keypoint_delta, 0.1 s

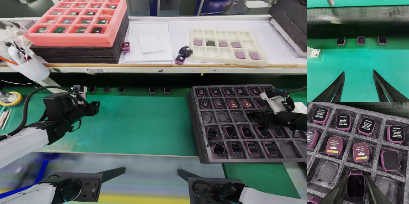R 458 457 184, -15 82 55, 97 0 26, 39. L -336 485 263, 1 66 75, 100 0 -1, 60. Camera 565, -2 88 48, 100 2 0

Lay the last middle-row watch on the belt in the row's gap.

R497482500512498511502493508 L500500500495500500504500499
